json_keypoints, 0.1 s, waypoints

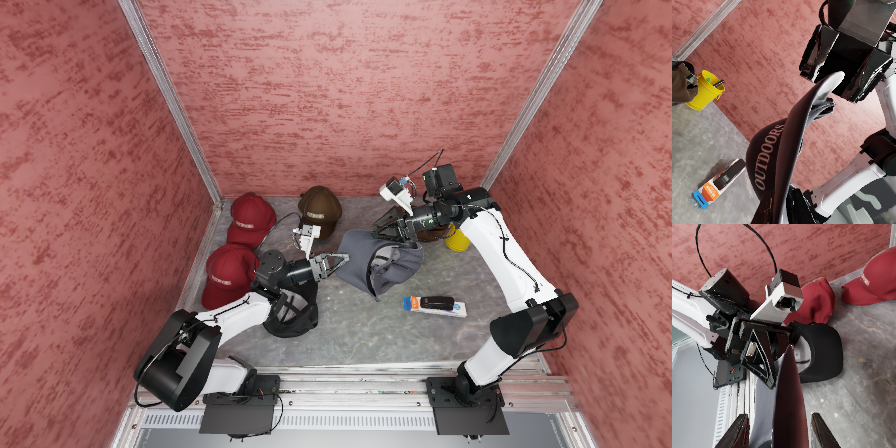R 298 -46 361, -4 91 -41, 92 -13 -37, 33. L 266 32 281, 27 -96 11, -64 -9 77, 9. Camera -117 60 890, 63 -1 -77, 1 -100 1
{"right": {"points": [302.1, -155.3, 411.0, 273.2, -42.8, 371.1, 321.8, -49.7, 351.3]}, "left": {"points": [233.4, 147.2, 268.2, 256.8, 31.0, 292.0, 275.0, 33.7, 270.1]}}

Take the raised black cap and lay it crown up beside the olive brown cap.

{"right": {"points": [299.0, -186.3, 430.4, 270.9, -73.6, 389.9, 320.7, -80.9, 370.9]}, "left": {"points": [236.8, 144.5, 266.0, 263.8, 28.6, 284.9, 276.8, 30.9, 269.8]}}
